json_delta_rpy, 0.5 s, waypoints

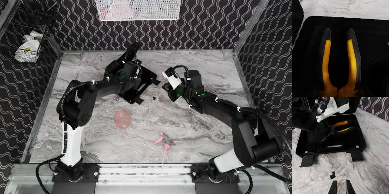R 380 -100 136, 59 62 -51, 72 -69 -1, 12. L 497 68 43, 68 -12 -72, -39 -90 -21, 49. Camera -102 -22 852, 51 2 -86, 0 -100 -2

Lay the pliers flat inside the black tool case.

{"right": {"position": {"x": -0.2, "y": -0.1, "z": -0.3}, "rotation": {"roll": 0.0, "pitch": 0.1, "yaw": -0.1}, "grip": 0.11}, "left": {"position": {"x": 3.6, "y": 7.8, "z": -12.5}, "rotation": {"roll": 1.1, "pitch": -0.8, "yaw": 1.7}, "grip": 0.64}}
